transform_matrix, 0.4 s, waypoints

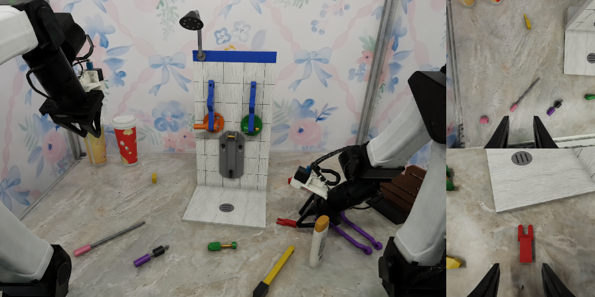R 264 -204 37, 27 66 -70, 92 -39 -2, 46. L 253 289 278, 46 -5 -89, -12 -99 0, 25. Camera -317 18 484, 92 -2 -40, -2 -100 1
right matrix: 0.286 0.920 0.269 0.264 0.641 -0.392 0.660 -0.204 0.713 -0.016 -0.701 0.037; gripper: 0.046
left matrix: 0.882 -0.116 0.458 0.253 -0.104 -0.993 -0.053 0.289 0.461 -0.001 -0.888 0.278; gripper: 0.025

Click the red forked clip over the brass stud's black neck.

right matrix: 0.281 0.915 0.288 0.279 0.654 -0.403 0.641 -0.188 0.702 0.008 -0.712 0.016
left matrix: 0.882 -0.116 0.456 0.253 -0.103 -0.993 -0.053 0.289 0.460 0.000 -0.888 0.278
